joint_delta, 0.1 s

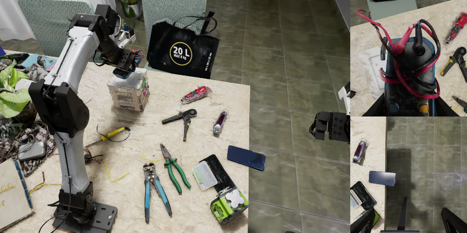R joints -14 77 96 -83 -7 -13, 279 -355 304, 45 2 -89, 1 -100 -1, 95. L joints 2 120 131 -77 9 15, 479 301 243, 41 -14 -90, -27 -96 3, 61. Camera -104 -17 778, 59 13 -80, 21 -98 0

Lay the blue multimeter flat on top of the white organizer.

L517560513511464477460
